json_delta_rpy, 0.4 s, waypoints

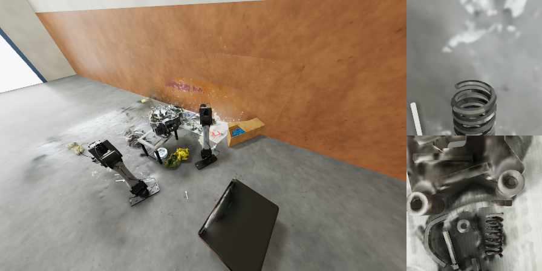R 410 -523 79, 24 -40 -88, -92 -37 -9, 37. L 334 414 67, 11 5 -99, 88 -48 7, 22. Camera -491 77 903, 61 -38 -69, -52 -85 0

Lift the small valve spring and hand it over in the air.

{"right": {"position": {"x": -8.7, "y": -7.0, "z": -7.4}, "rotation": {"roll": -0.6, "pitch": 2.1, "yaw": -1.6}, "grip": 0.39}, "left": {"position": {"x": -4.7, "y": 4.9, "z": -1.8}, "rotation": {"roll": -0.1, "pitch": 0.7, "yaw": 2.0}, "grip": 0.00}}
